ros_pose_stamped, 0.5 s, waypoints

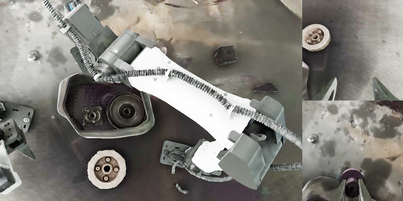R 209 80 119, 35 33 -88, 73 -68 3, 20. L -96 155 123, -47 -51 -72, -75 66 2, 57. Camera -1 -4 703, 20 -16 -97, 22 -95 21
right_pose: {position: {x: 0.2088, y: 0.0796, z: 0.1186}, orientation: {x: -0.887, y: -0.388, z: -0.233, w: 0.086}}
right_gripper: {position: 0.0200}
left_pose: {position: {x: -0.0957, y: 0.1552, z: 0.1234}, orientation: {x: 0.384, y: -0.845, z: 0.146, w: 0.341}}
left_gripper: {position: 0.0567}

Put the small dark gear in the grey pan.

right_pose: {position: {x: 0.1505, y: 0.0922, z: 0.1694}, orientation: {x: -0.761, y: -0.585, z: -0.223, w: 0.171}}
right_gripper: {position: 0.0000}
left_pose: {position: {x: -0.0947, y: 0.1533, z: 0.1273}, orientation: {x: 0.384, y: -0.843, z: 0.153, w: 0.345}}
left_gripper: {position: 0.0565}
